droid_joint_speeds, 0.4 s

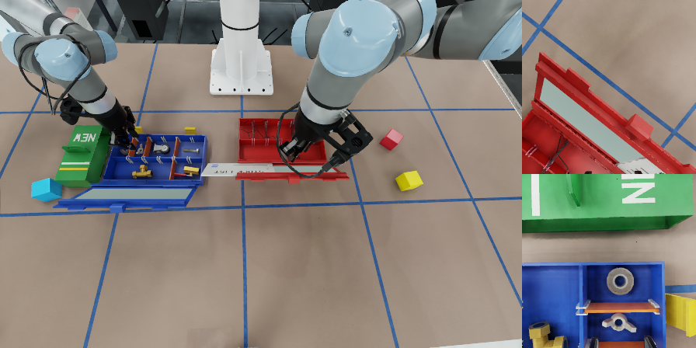R joints 37 -85 112 -79 114 154, 382 -361 74, -1 0 -100, -100 4 1, 45. L joints -48 -140 -94 -70 -125 -88, 536 135 243, -7 -2 -100, 59 -81 -2, 42. Camera 803 7 704, -41 7 -91, 5 100 5

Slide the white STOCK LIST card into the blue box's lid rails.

[0.00, 0.00, 0.00, 0.00, 0.00, 0.00, 0.49, -0.07, -0.08, 0.25, 0.11, -0.16, -0.54, 0.52]
